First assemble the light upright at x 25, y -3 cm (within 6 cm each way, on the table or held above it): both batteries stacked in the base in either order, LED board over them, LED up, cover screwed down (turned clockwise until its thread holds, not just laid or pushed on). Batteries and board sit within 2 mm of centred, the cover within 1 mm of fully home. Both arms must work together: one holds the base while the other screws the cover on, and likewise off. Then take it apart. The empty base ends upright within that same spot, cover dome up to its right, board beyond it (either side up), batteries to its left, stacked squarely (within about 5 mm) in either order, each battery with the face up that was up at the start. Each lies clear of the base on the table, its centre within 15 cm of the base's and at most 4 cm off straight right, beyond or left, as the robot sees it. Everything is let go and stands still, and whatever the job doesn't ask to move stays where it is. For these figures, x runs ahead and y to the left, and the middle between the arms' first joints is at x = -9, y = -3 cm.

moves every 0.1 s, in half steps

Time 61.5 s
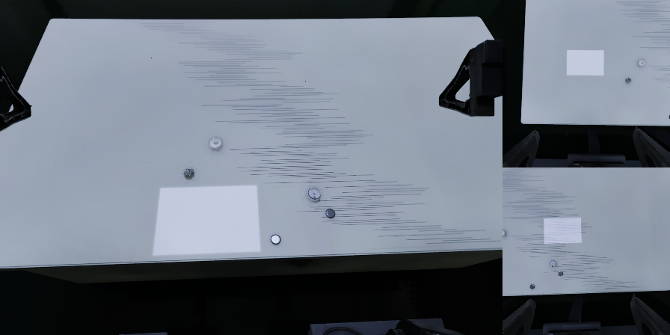C562 R567563305500588547600499501092 L428564300497588547600501505092

R488522501494500499500 L511520505496514505500
R477542502489500499500 L523538513490528508500
R457580502480500500495 L540570523481554518495
R446602502474502499495 L551590533477572525495
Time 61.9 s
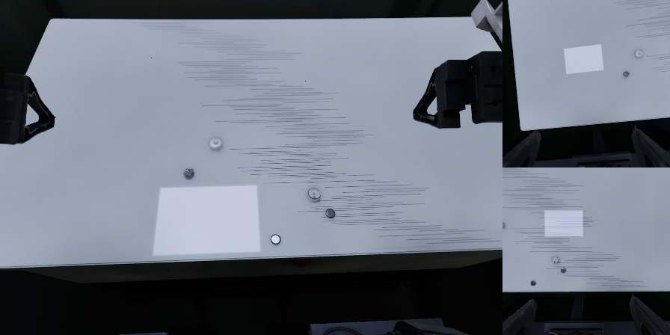C562 R561573306498592540600500505089 L433571302502591542599504488089

R438618500470504499493 L556608535474584528493
R439622503468506498493 L557612533473590529493
R438630504466508497493 L556610531473596529493
R439632503464508497493 L556610531474598528493
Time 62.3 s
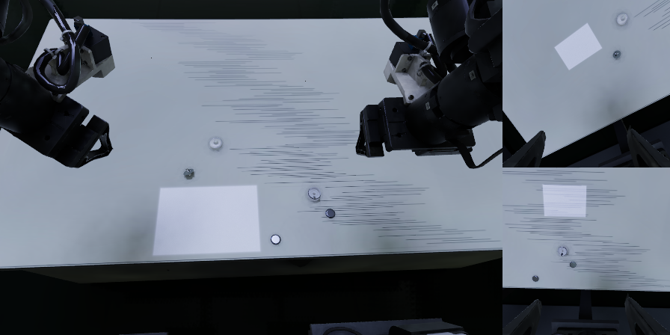C562 R549595306498598521600501507079 L444589308506596526583510444078

R437630502464508497493 L556610531475600526493
R436630501464506497493 L558610531476602524493
R440628501471506495493 L558610531475604521493
R447626500478506496493 L556610531476604519493
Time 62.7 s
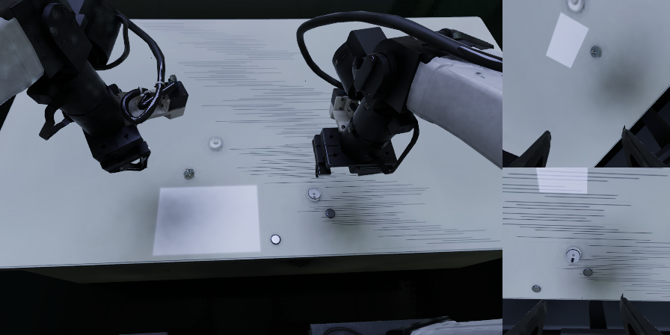C562 R539617307500600503600500507068 L454608313504600508544506410068

R464598497486506498493 L550614530480590515493
R477576494492506498493 L547610531486578511493
R487540494497504501493 L532590521492552507493
R492518494497504501493 L520572509494532504493
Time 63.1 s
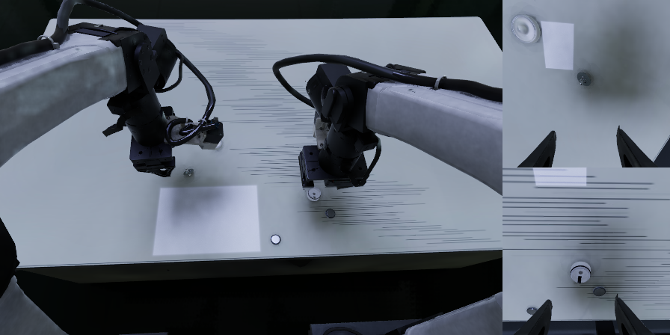C562 R536629307501600499600499505058 L461625319501600500510500400057

R493506497499502502493 L507542499497516503493
R492504498499502502493 L503524495497510503493
R492504498500500500495 L503514495497506503493
R493504497 L502512496497506501500
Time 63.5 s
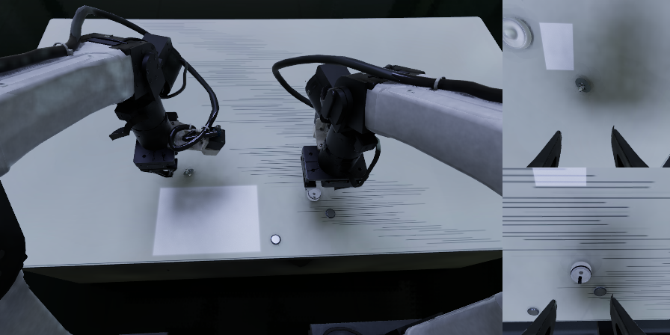C562 R535629307501600499600499504050 L461628319500600500507500400047

R495504497 L502512496
R498504499 L502512496
R498502499 L502510496
L503508497
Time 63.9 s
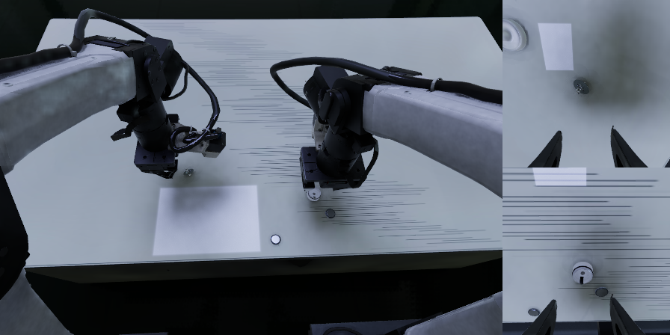C562 R535629307501600499600499504050 L462629318500600499505499400046

L501504498
hold
hold
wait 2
R500518504 L500490500
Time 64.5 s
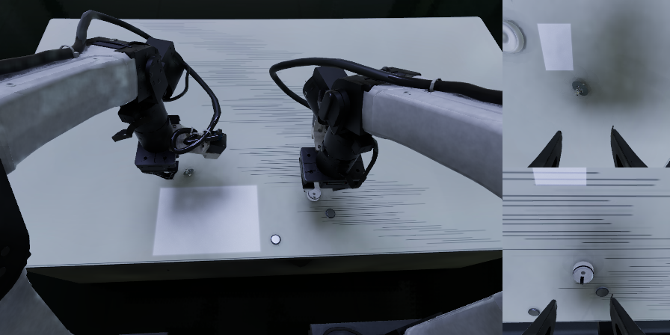C562 R535630307501600499600499504050 L462629318500600499504499400046

R498536508 L500478500
R501544503 L499468502
R501542498 L502460505
R501534498 L505470513506486501500
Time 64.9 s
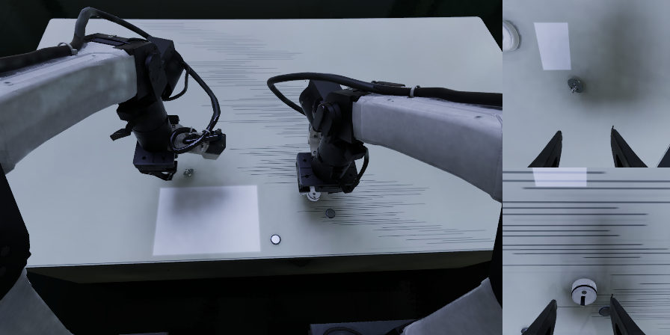C562 R534637308501600499600499504050 L462628317499600496504496400046

R503530499 L508488512507476499500
R501518498 L509490509506446501500
R501508498 L512492503504422500500
L515492500504402500500
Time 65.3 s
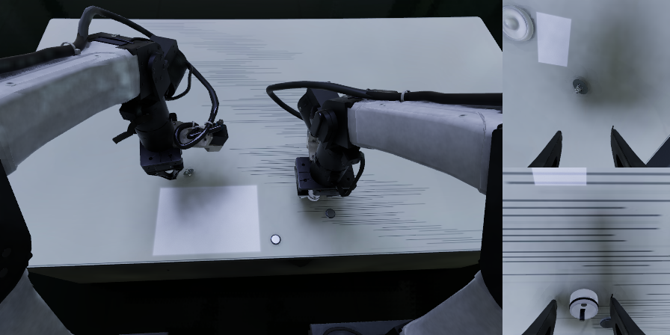C562 R534640308501600499600499504050 L463628317499600497527497404046

L515492500504390500500
R502500501499500502495 L514492498503384499500
R502500501499500502495 L515494496502382501500
R502500501500500500493 L515494496502380501500
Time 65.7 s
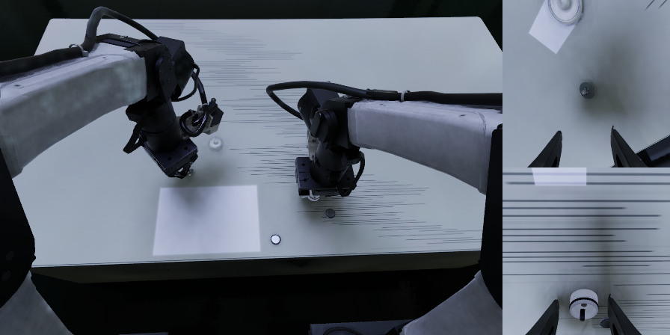C562 R534640308501600499600499504044 L465628317499600498572499430046

R502500501500500500493 L515494496502380501500
R502500501500500500493 L515494496503380499500
R502500501500500500493 L515496496503378499500
R502500501500502500493 L515496496503378499500
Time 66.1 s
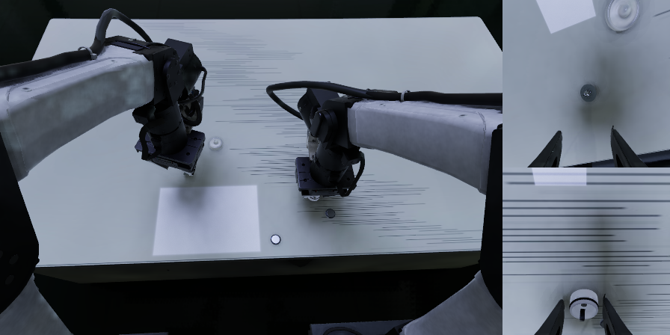C562 R534640308501600499600499504034 L467628316499600498598500479046

R502500501500502500493 L515494496503378499500
R500500500500500500493 L518498495503382499500
R500500500500500500493 L520500494503386499500
R500500500500500500493 L523512493501410498500
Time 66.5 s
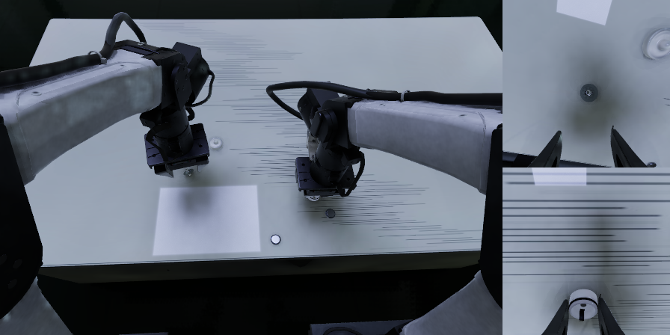C562 R534640308501600499600499504026 L470629315499600499595501532046

R500500500500500500493 L524522491501432498500
R500500500500500500495 L517518492500458500500
R500500500500500500506 L508510493498474499500
R500474500 L503502497498484499500
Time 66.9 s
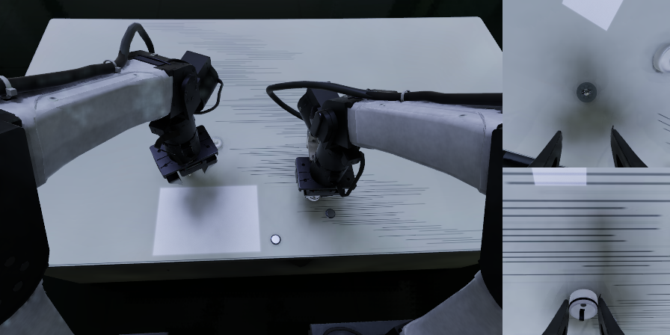C562 R534640308501600498600499504026 L472632314499600499587501550046

R500448500 L500498500500490500500
R499430506 L501498498500492500500
R493416525512500503500 L500498500500494500500
R491430529515500505500
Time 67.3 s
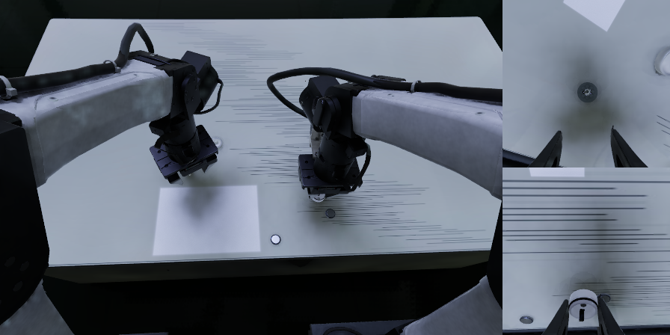C562 R535633306503600494600498504026 L472632314499600499585501553046

R493452525514500504500
R494468517510500502500
R495472515509500504500
R494472517510500502500
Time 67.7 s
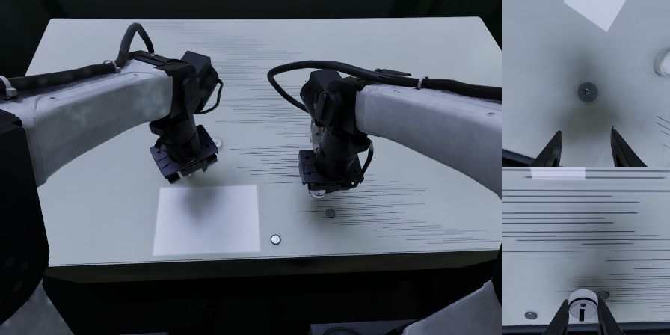C562 R535632306502600495600498504026 L472632314499600499584501554046

R494472517510500502500
R496476514507500503500
R498484508
R499494502
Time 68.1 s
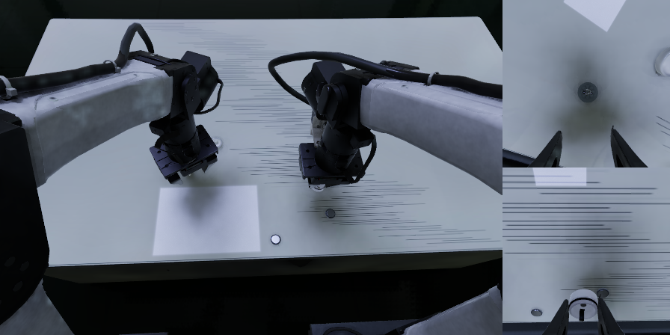C562 R534629308501600499600499504026 L472632314499600499584501554046

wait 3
L492510516
L484522530
L481534535
L477536540
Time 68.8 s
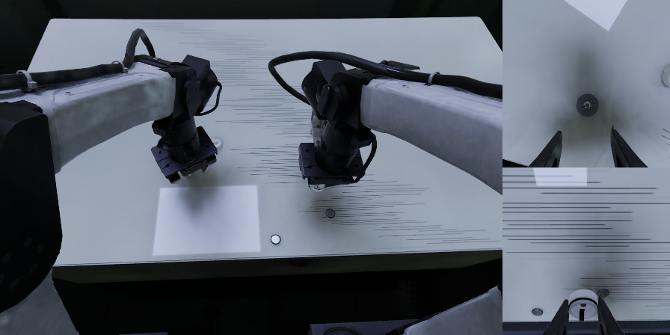C562 R534628308501600499600499504026 L471636316499600497584502554046

L481530531
L489526524
L492516516
L491510509
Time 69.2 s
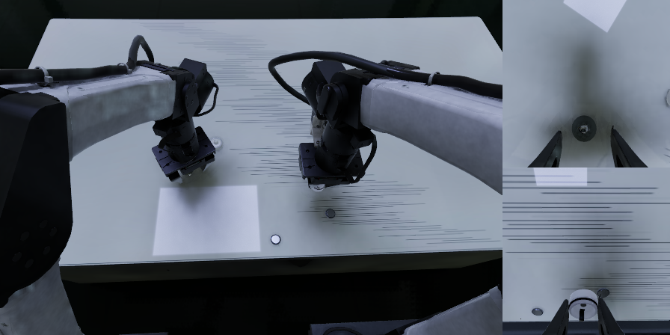C562 R534628308501600499600499504026 L470640319499600499585501553046

L491506505
L490506507
L491506505
L491506505
L492504503
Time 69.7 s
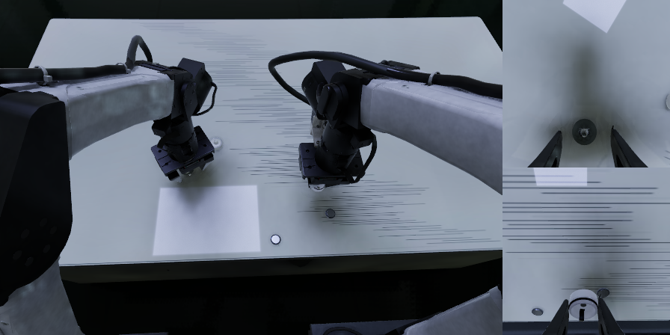C562 R534628308501600499600499504026 L470640319499600499585501553046

L496504500
hold
hold
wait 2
L498502499498500499495
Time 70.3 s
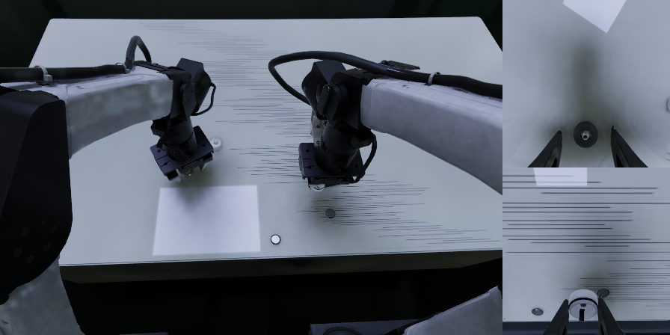C562 R534628308501600499600499504026 L469640320499600499585501553045

L500502500498498499495
L500500500498500499493
L503498499501500498493
L502496501501500498493
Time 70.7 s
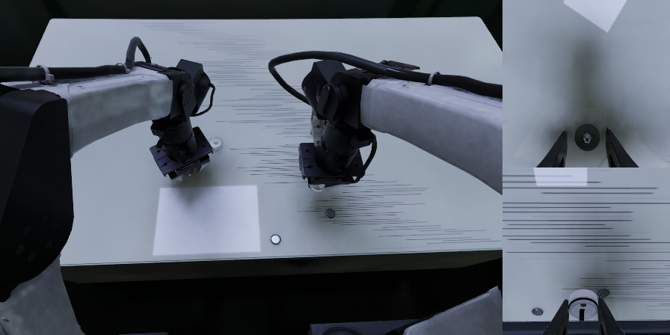C562 R534628308501600499600499504026 L469641319499600498585501553035

L502496501501500498493
L502496501501500498493
L502496501501500498493
L500496500500500500493
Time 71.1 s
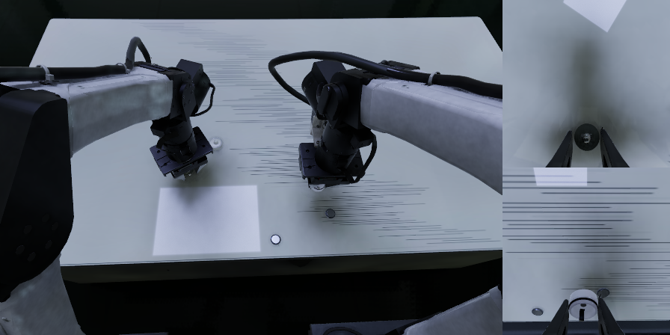C562 R534628308501600499600499504026 L469641319500600498585501553024

L500496500500500500493
L500496500502500501493
L499496502502500501495
L500498500500500500495
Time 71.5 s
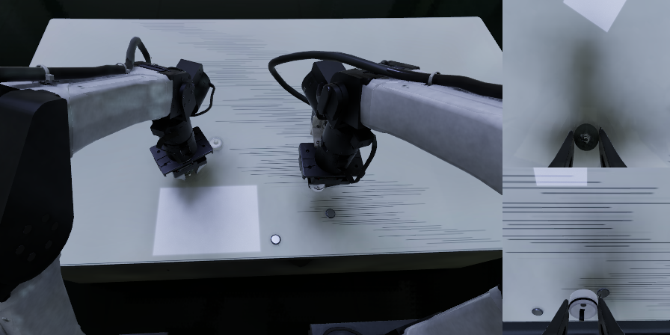C562 R534628308501600499600499504026 L469641319500600498585501553023

R480500506 L500470500500500500506
R459498512 L500444500
R423500524 L493398506505504498500
R393510530 L489360515512510497500
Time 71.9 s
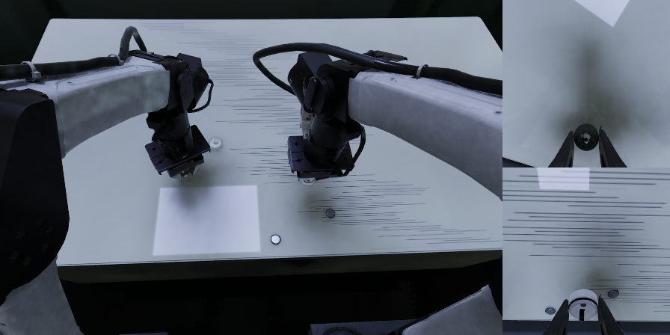C562 R526626311500600501600500507026 L467633316498600493585505552023

R376518530495504497500 L451370501516536494500
R371520531495508497500 L415402485514560493500
R377526531496510498500 L386454460506576496500
R385534530497510497500 L381494443500586500500
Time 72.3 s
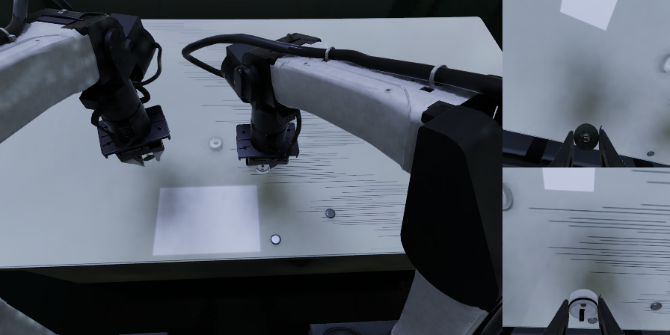C562 R505626317499600501600501508026 L453619314501600499595500532023

R418546519495510496500 L413522451499574502500
R447556510495508496500 L442530469502556501500
R479546503495508496500 L474520486502538501500
R490534502497506497500 L488506492502522501500
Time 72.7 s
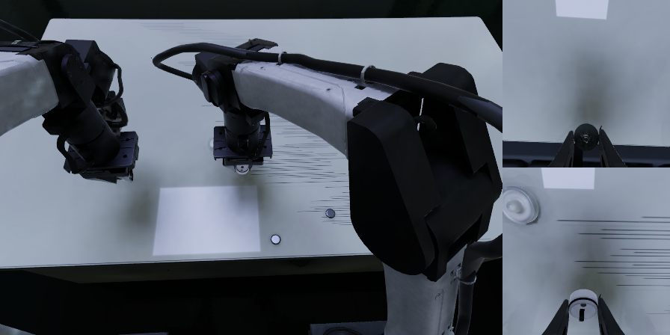C562 R497631318501600499600499505026 L443623308501600497600500508023

R492524503 L498496499504512502500
R493522501 L497496501504506502500
R493522501 L497496501
R494522499 L497496501
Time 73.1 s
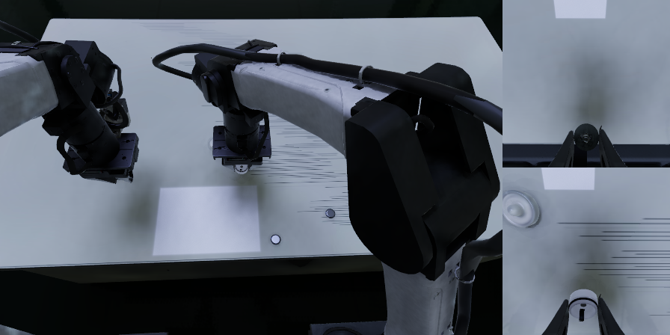C562 R497632319500600499600500504026 L443623308501600497600499504023

R494520499 L500496500
R496512498 L500496500
R497506501
hold
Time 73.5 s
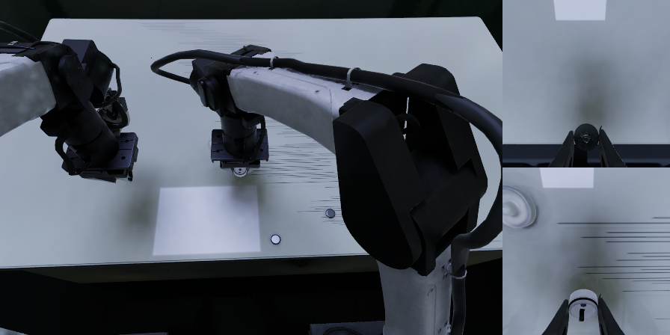C562 R496634318501600498600499504026 L443623308501600499600499504023

hold
hold
R502516501 L520482509521496499500
R502532501 L542464519539492496500
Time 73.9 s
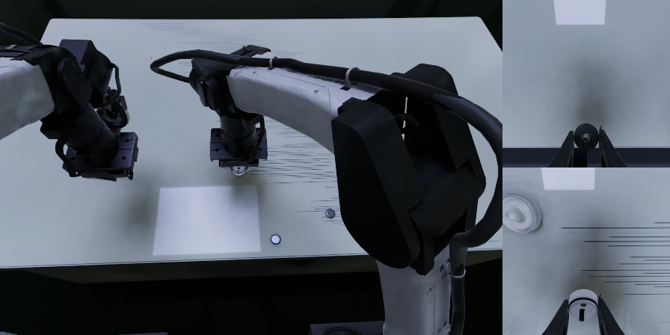C562 R495634320500600500600500504026 L444622309501600506600499504023

R506542496 L571454528560486479500
R514548484494500495500 L593458532571482465500
R516538481492500494500 L604466524560482442500
R515524483494500495500 L610470516548488425500
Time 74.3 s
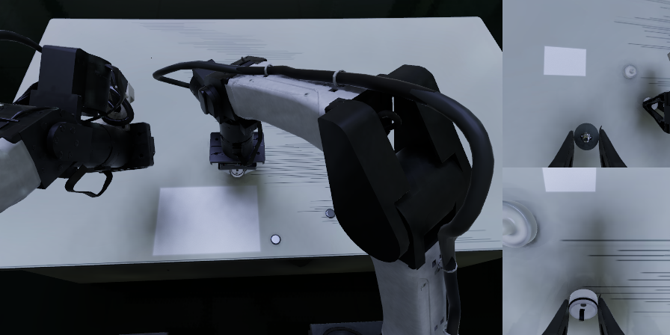C562 R494639321499600501600501504026 L456613318515585551598480505023

R513514486495500496500 L597492510526496430500
R514512484495500496500 L589516499509502442500
R514512484495500496514 L562524494496504461500
R514512484495500496512 L541520488489504475500
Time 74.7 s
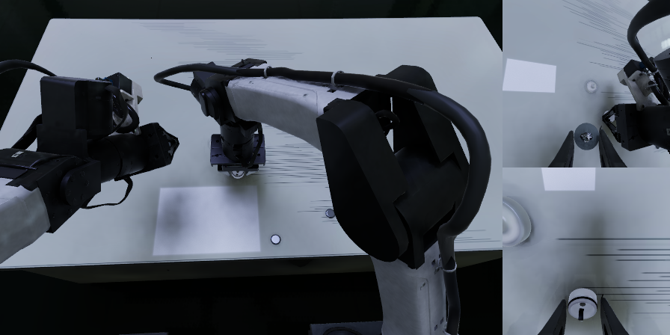C562 R495640320500600500600500504035 L466612320534571562589455503023

R510508489497500497507 L525516489489504486500
R506502496 L520514494492504490500
R504502495 L518514495493504492500
R504502495 L515514496492504494500
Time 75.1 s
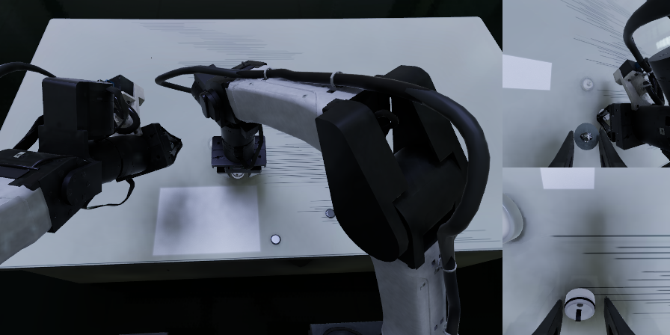C562 R495640319501600499600499504038 L467612320537571560588452503023

R504502495 L513512495494502495500
R504502495 L508506497
R505472494 L505502498
R507440490
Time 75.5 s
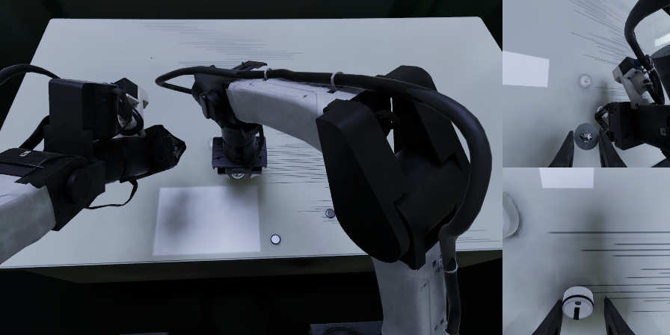C562 R497640317503600496600497504038 L469613319539571558587450504023

R520416463
R524392447510500507500
R540408415513500510500
R549442395511500510500
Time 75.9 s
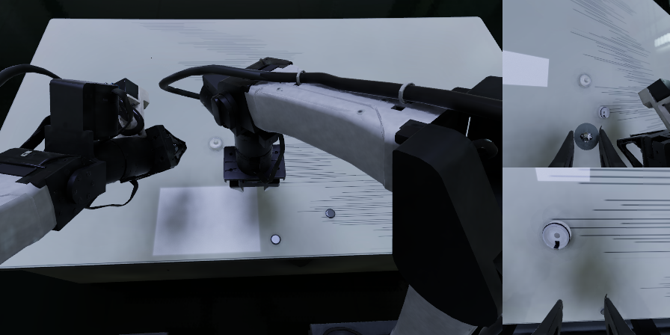C562 R504629304503600496600497505038 L469613319539571558587450504023

R555480387506502505500
R551496389505502504500
R536508422506502505500
R521516450506502505500
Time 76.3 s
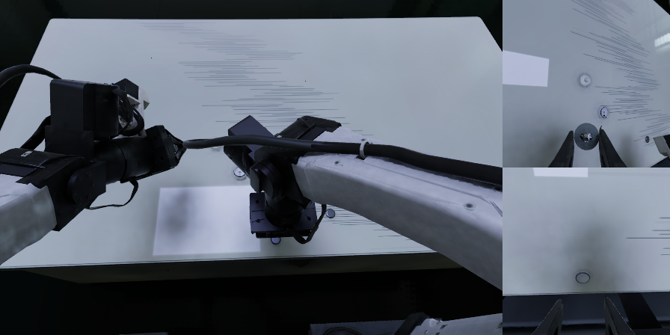C562 R514631285504600496600497505038 L469614319539571558587450504023

R504510482506502505500
R496498498505502504500
R489486510506502507500
R487482514507502508500
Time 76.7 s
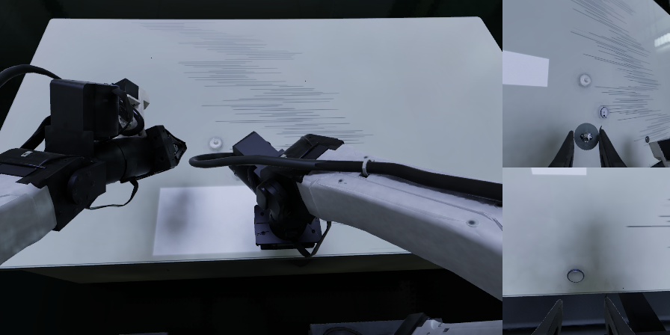C562 R516634282504600496600496504038 L469614319539571558587450504023

R487482514507502508500
R487482514507500508500
R490486511505500504500
R491490509
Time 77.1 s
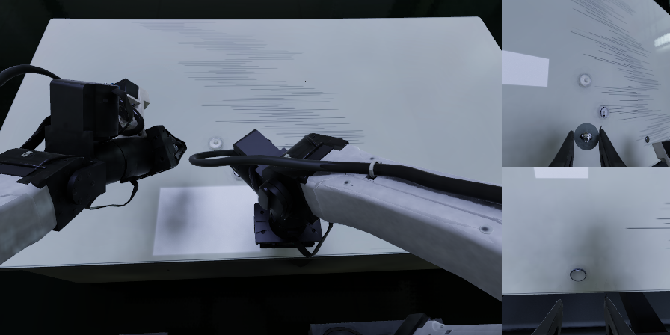C562 R515633282503600497600497504038 L469614319539571558587450504023

R491492509
R491492509
R495494506
R497496503
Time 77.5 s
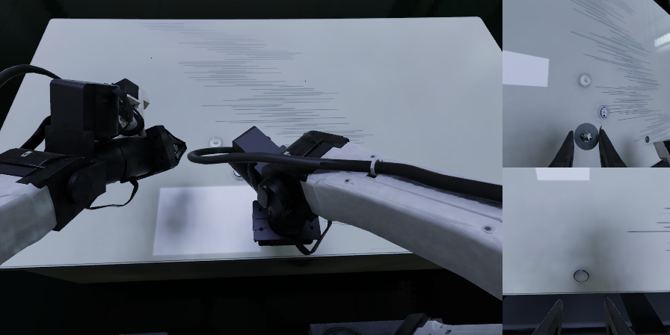C562 R514632283502600499600498504038 L469614319539571558587450504023

hold
hold
hold
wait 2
R499516502
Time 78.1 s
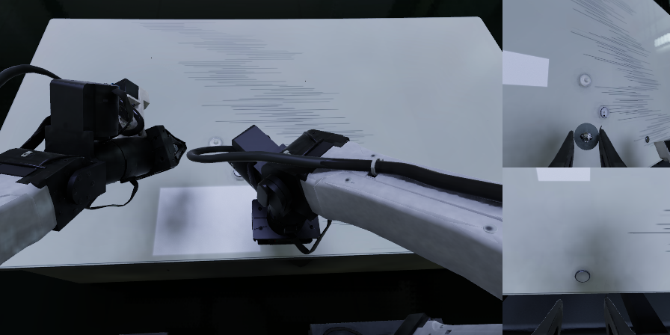C562 R514632284501600499600499504038 L469614319539571558587450504023

R498530504
R499542502
R508554493495500496500
R517556483492500494500
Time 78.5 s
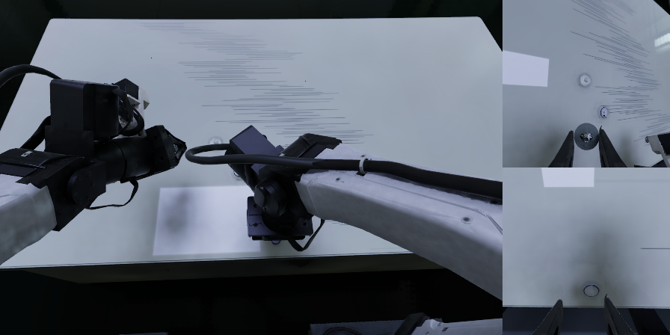C562 R512635287498600503600502504038 L469614319539571558587450504023

R520550481490500493500
R517538482492500494500
R517530483492500494500
R517524483492500494500
